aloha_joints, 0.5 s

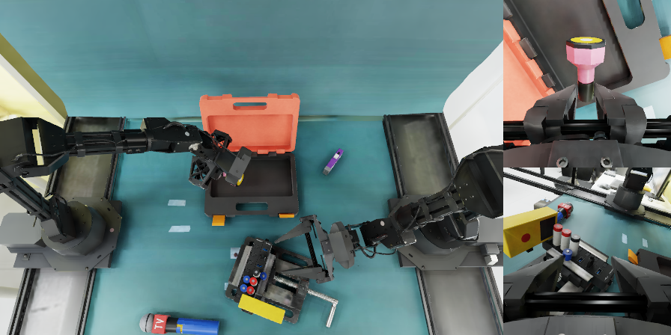R joints 10 8 62 -1 -58 -12, -77 -69 114, -18 96 -21, 95 23 21, 63. L joints 24 9 21 0 47 49, 163 92 76, 9 -19 -98, -89 43 -16, 21. Camera -202 -7 873, 42 1 -91, 0 -100 -2
[0.413, 0.157, 0.374, 0.006, 0.822, 0.859, 0.27, 0.181, 0.131, 1.080, -0.020, -1.006, -0.209, 0.82]

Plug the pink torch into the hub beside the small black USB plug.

[0.263, 0.023, 0.399, -0.040, 0.896, 0.511, 0.00, 0.027, 0.025, 0.945, -0.005, -0.695, -0.443, 0.84]
